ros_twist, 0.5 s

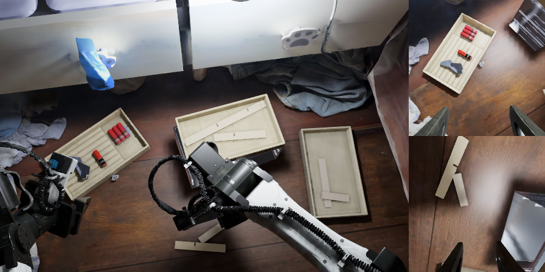R 268 -34 117, 2 7 -100, 95 30 4, 40. L 321 272 190, 48 -28 -83, -50 -87 0, 70. Camera 143 26 967, 32 -5 -95, -14 -99 0

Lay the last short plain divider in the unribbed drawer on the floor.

right_twist: {linear: {x: -0.049, y: 0.030, z: -0.077}, angular: {x: -0.09, y: 0.05, z: 0.16}}
right_gripper: {position: 0.040}
left_twist: {linear: {x: 0.000, y: 0.000, z: 0.000}, angular: {x: 0.00, y: 0.00, z: 0.00}}
left_gripper: {position: 0.070}
